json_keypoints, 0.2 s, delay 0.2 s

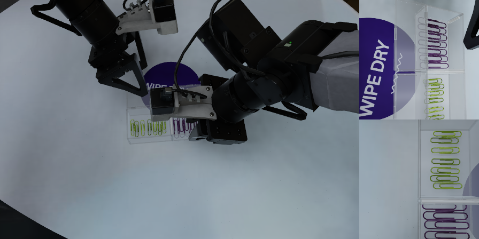R 231 -15 66, -4 49 -87, 100 6 -2, 30. L 324 70 88, -37 -51 -78, -89 -4 44, 78. Camera 55 18 567, 36 -2 -93, -4 -100 0
{"right": {"points": [236.3, -73.5, 170.4, 206.4, -16.7, 66.0, 256.2, -13.8, 65.2]}, "left": {"points": [367.7, 131.1, 181.6, 279.9, 68.6, 109.7, 367.5, 72.2, 66.2]}}

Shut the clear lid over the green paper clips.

{"right": {"points": [237.9, -71.6, 159.6, 208.1, -15.1, 55.1, 257.6, -12.4, 54.2]}, "left": {"points": [363.5, 130.0, 171.2, 275.7, 67.8, 98.9, 363.2, 71.8, 55.5]}}
